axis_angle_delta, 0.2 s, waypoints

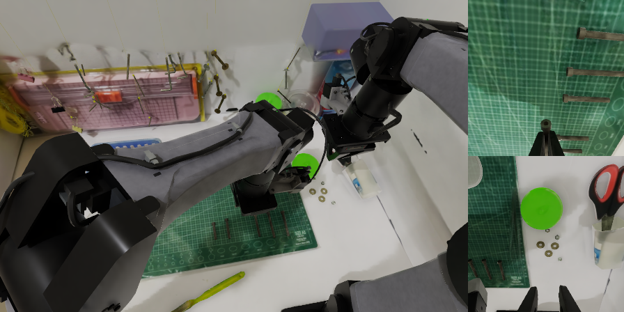R 280 -286 130, 0 0 -100, 1 -100 0, 21. L 235 -102 47, 0 2 -100, -100 -9 0, 5. Camera 50 -14 558, 50 -14 -85, -16 -98 6

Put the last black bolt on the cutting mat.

right position: 0.0 0.0 0.0; gripper: 2.2
left position: -0.6 0.0 -0.7; rotation: -0.04 -0.03 1.00 15.6; gripper: 0.0
